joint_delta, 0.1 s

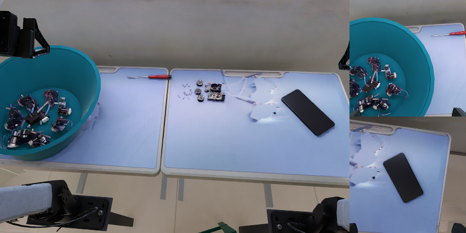R joints -13 87 94 -76 -5 -18, 322 -368 247, 35 0 -94, 10 -99 4, 92. L joints 12 76 98 -83 7 12, 274 346 315, 49 -1 -87, -3 -100 0, 92. Camera -30 8 618, 47 7 -88, 7 -100 -4

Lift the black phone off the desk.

R529658421602534343500
